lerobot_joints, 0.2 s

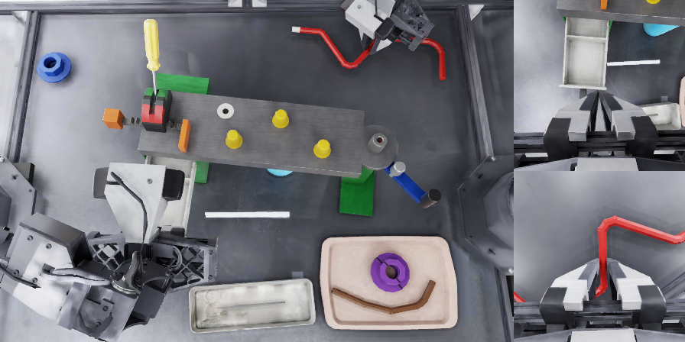R joints -61 21 14 14 61 -115, 317 -230 36, -20 15 -97, 67 74 -3, 9. L joints -24 7 4 25 88 -114, -58 101 193, 44 -1 -90, -4 -100 -1, 0. Camera -151 -22 794, 29 1 -96, 0 -100 -1
{"right_j1.pos": -61.0, "right_j2.pos": 21.2, "right_j3.pos": 13.6, "right_j4.pos": 13.7, "right_j5.pos": 61.4, "right_j6.pos": -114.9, "right_grip.pos": 16, "left_j1.pos": -23.7, "left_j2.pos": 7.4, "left_j3.pos": 4.3, "left_j4.pos": 24.7, "left_j5.pos": 88.3, "left_j6.pos": -113.5, "left_grip.pos": 0}

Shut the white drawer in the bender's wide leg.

{"right_j1.pos": -62.8, "right_j2.pos": 15.8, "right_j3.pos": 11.6, "right_j4.pos": 21.2, "right_j5.pos": 76.6, "right_j6.pos": -115.0, "right_grip.pos": 0, "left_j1.pos": -24.8, "left_j2.pos": 3.2, "left_j3.pos": 15.2, "left_j4.pos": 14.7, "left_j5.pos": 76.6, "left_j6.pos": -112.2, "left_grip.pos": 0}
